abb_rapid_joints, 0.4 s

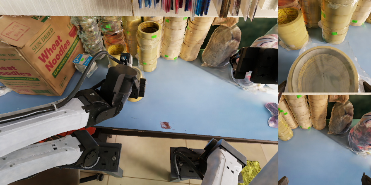R joints -42 40 65 -67 -34 -26, 191 -245 304, 83 0 -56, 0 -100 -1, 92. L joints -41 54 21 -1 -29 -18, 268 78 123, 86 -10 -49, -12 -99 -1, 92. Camera -82 -5 552, 56 8 -83, 8 -100 -4
T_ROB_R: MoveAbsJ [-42.4,40.5,65.1,-67.4,-33.9,-26.0], vmax, fine, tool0;
T_ROB_R: g_MoveTo 91.8;
T_ROB_L: MoveAbsJ [-41.2,54.0,20.5,-1.5,-29.3,-17.9], vmax, fine, tool0;
T_ROB_L: g_MoveTo 91.8;

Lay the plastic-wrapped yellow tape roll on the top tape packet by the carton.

T_ROB_L: MoveAbsJ [-41.1,53.5,20.4,-0.7,-29.6,-18.0], vmax, fine, tool0;
